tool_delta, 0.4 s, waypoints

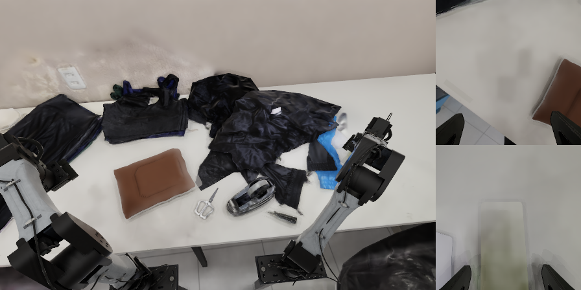R 564 813 519, 43 82 38, 67 0 -75, 74. L -494 625 291, -23 95 22, 69 0 72, 89. Camera 837, -2 82 57, 100 3 0

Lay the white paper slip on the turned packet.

R493497510502500498500 L500500500500500500501
